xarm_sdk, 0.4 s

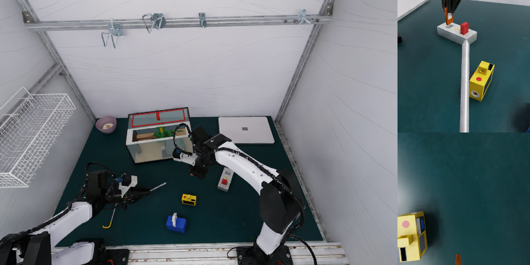R 285 -45 149, 11 39 -91, 95 -31 -2, 2. L 213 145 124, 24 -93 -26, -97 -25 0, 16. Camera -129 -75 856, 67 0 -74, -2 -100 -2
right.set_servo_cartesian([284.5, -44.5, 149.4, -178.9, -24.0, 71.3])
right.set_gripper_position(22)
left.set_servo_cartesian([213.3, 145.0, 124.5, 178.9, -74.7, -74.7])
left.set_gripper_position(142)

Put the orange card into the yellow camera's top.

right.set_servo_cartesian([226.9, -44.9, 134.8, -179.8, -25.5, 76.7])
right.set_gripper_position(0)
left.set_gripper_position(0)
